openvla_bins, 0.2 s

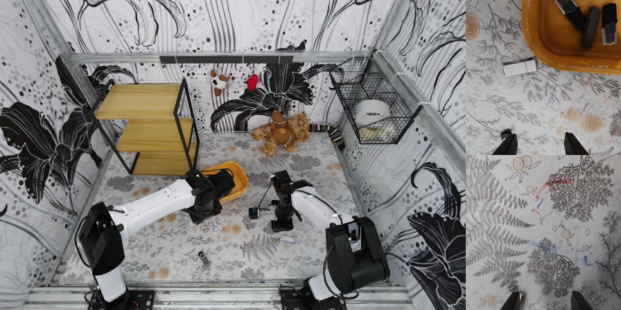R 151 253 862, -18 62 76, 1 -77 63, 44. L -96 207 825, -6 49 87, 88 -38 28, 43. Camera 883, -3 -63 -78

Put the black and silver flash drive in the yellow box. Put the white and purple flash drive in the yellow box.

128 128 128 128 128 128 122 127 145 116 128 125 124 122
